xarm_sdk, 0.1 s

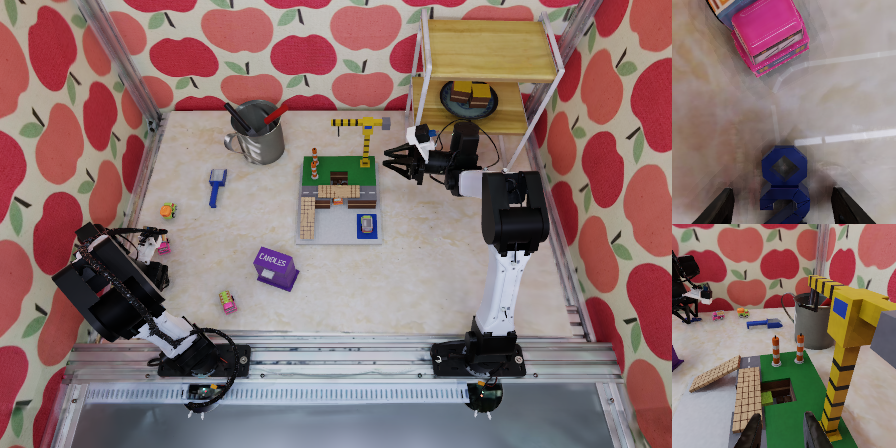R 457 -122 158, 18 98 -8, 98 -18 -1, 28. L 193 467 15, 17 -2 -98, -13 -99 0, 64. Camera -177 -2 968, 48 1 -87, 0 -100 -1
right.set_servo_cartesian([456.6, -122.0, 158.4, -176.0, -85.2, 75.6])
right.set_gripper_position(253)
left.set_servo_cartesian([192.8, 466.7, 15.0, -179.8, -10.0, -7.3])
left.set_gripper_position(590)

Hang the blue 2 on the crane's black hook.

right.set_servo_cartesian([456.6, -122.0, 158.3, -176.3, -85.2, 75.9])
right.set_gripper_position(255)
left.set_servo_cartesian([192.8, 466.7, 14.8, -179.8, -10.0, -7.2])
left.set_gripper_position(553)
